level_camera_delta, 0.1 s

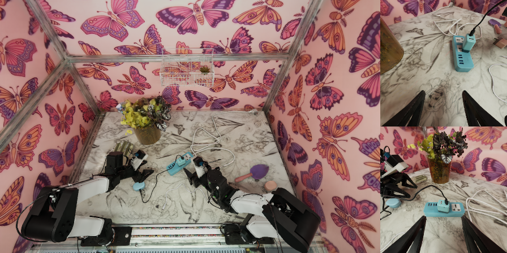R -1 759 382, -62 24 75, 77 0 64, 65. L -221 826 410, 68 55 49, 63 -7 -78, 69. Camera 888, -1 77 63, 100 1 0

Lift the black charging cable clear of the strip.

R500500500500500500501 L503474516512500497501
